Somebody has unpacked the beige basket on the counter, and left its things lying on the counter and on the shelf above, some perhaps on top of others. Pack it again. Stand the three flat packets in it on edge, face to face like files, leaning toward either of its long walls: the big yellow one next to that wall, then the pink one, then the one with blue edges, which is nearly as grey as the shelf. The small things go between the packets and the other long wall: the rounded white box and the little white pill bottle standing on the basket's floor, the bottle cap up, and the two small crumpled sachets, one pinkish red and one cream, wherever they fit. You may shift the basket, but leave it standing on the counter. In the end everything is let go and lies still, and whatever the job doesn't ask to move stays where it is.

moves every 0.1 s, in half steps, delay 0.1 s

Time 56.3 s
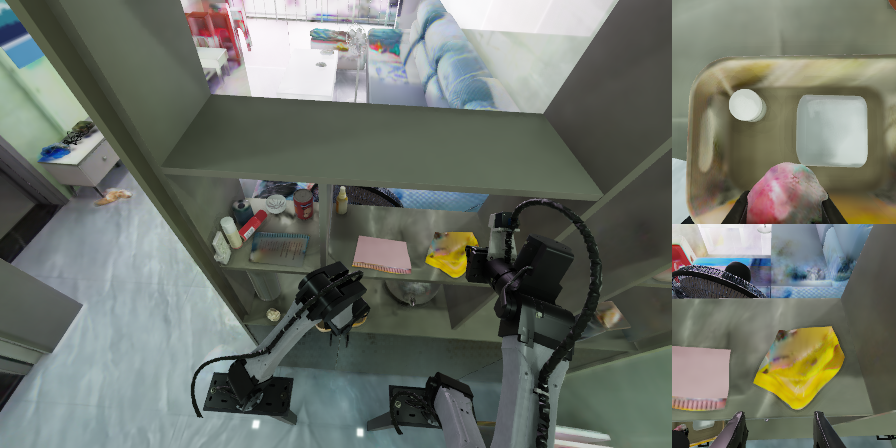C551 R586629336507554584600497493041 L508756343490586550598500518039

L486478529504504494490
L500488530508504496490
L508496530508504498490
L505504524506502500490
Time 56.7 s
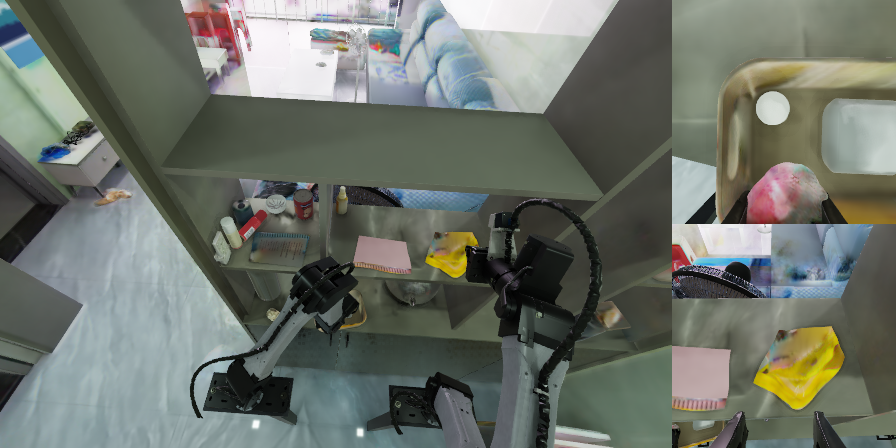C551 R586629336507554584600497493041 L501758344492588548598499519039

L499510522
L499504522
L503500524506502500490
L506498526506502500490
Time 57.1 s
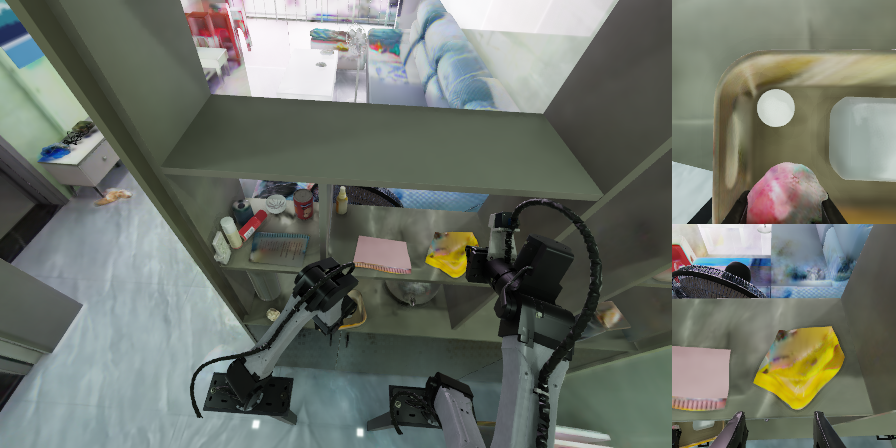C551 R586629336507554584600497493041 L500761344491588547598500519039

L508498528508502500490
L508500530508500500490
L508496528508500500490
L508490526506500500490
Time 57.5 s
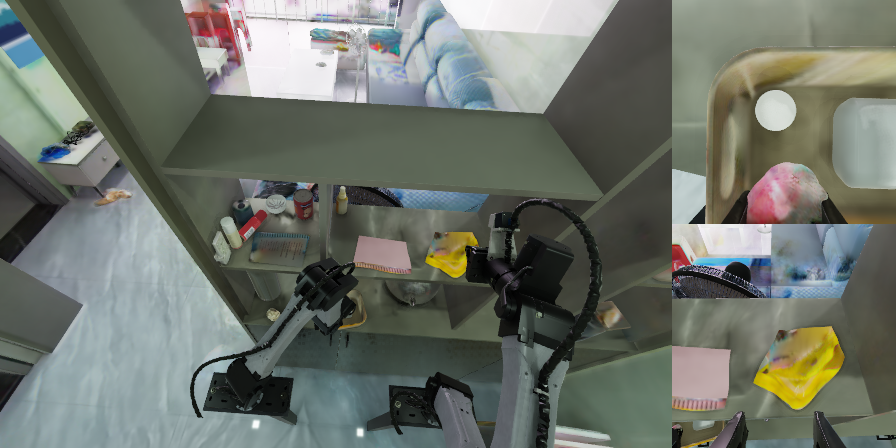C551 R586629336507554584600497493041 L500764345492588547598499519039

L507484524506502500490
L509482523506502502490
L507482522506502502490
L507482522506500502490
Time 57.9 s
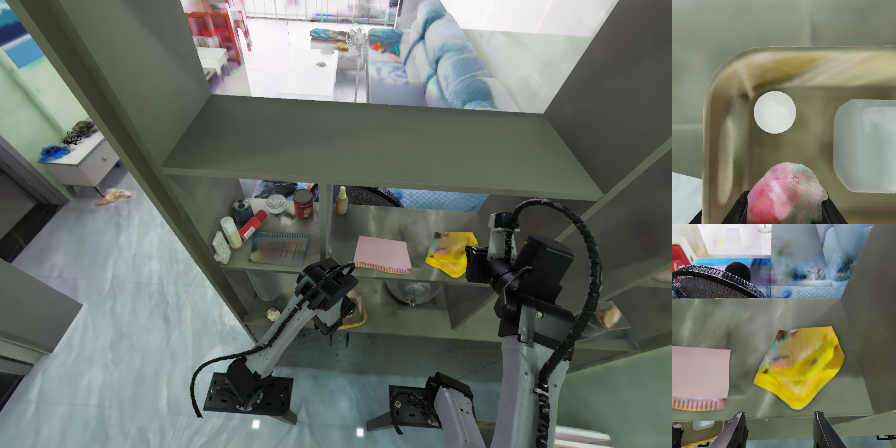C551 R586629336507554584600497493041 L500765345492588547598499518039

L505484520506500502490
L503484516
L501486514
L501486510
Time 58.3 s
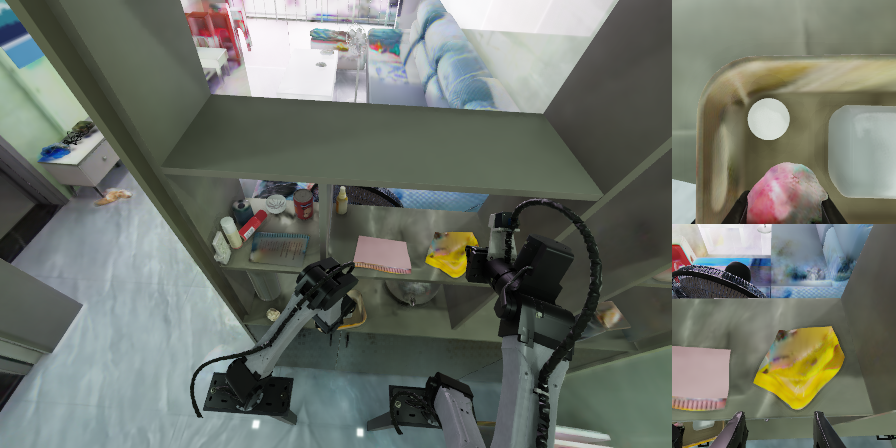C551 R586629336507554584600497493041 L501765346492588547598499518039

L503486510
L504488508
L502494504
hold
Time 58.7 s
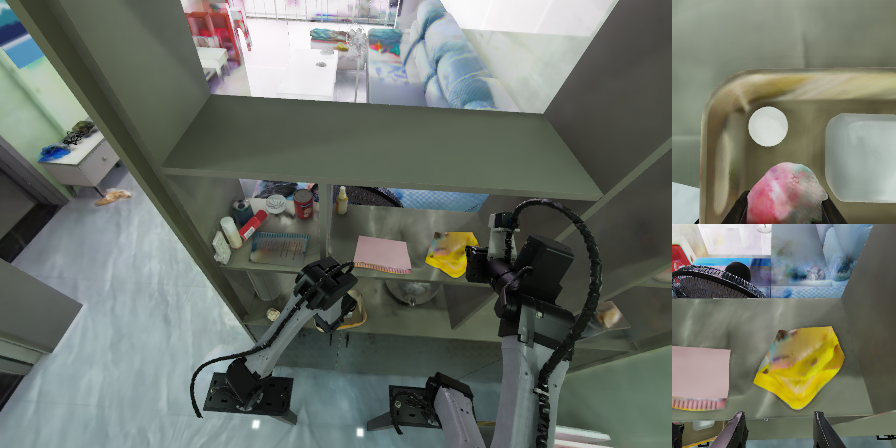C551 R586629336507554584600497493041 L501763348492587549598499518039

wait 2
L502518500
L504534502
L504550506
L496566500
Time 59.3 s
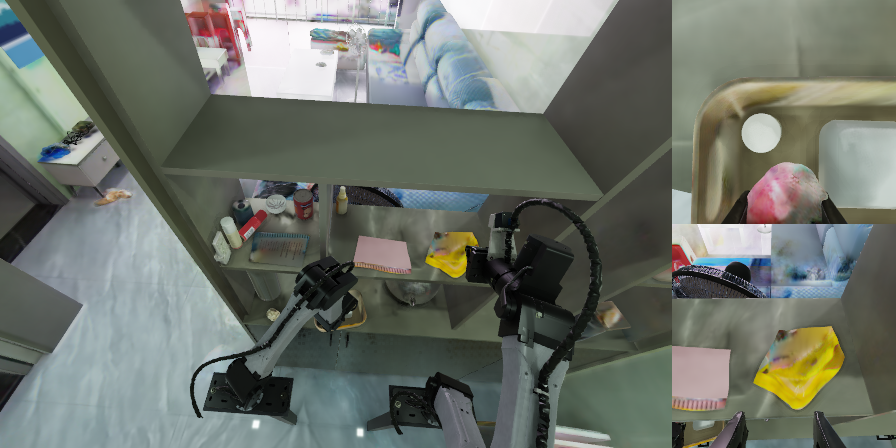C551 R586629336507554584600497493041 L502763350493586550598498518039

L486568493
L486564493
L490554497
L494548496
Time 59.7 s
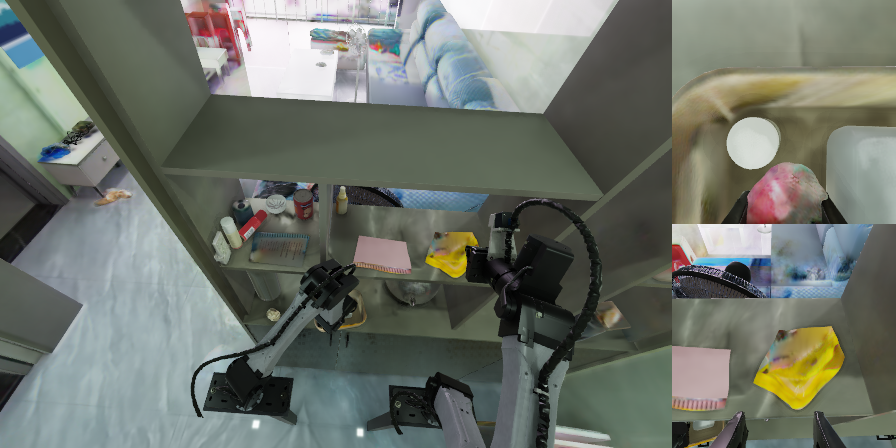C551 R586629336507554584600497493041 L502771350492586550598499519039

L494536496
L494526492
L491520491498500500514
L491520491498500500509
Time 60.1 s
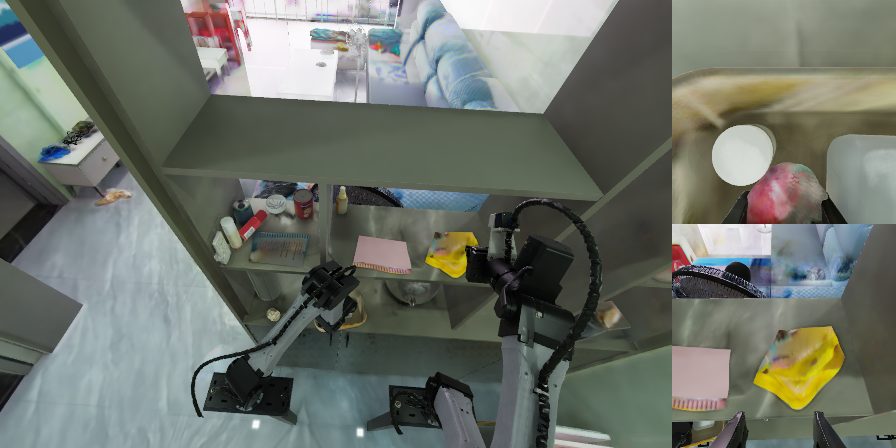C551 R586629336507554584600497493041 L503774351492586550598498519039

L491520489498500500507
L489520489
L489522487
L489520487
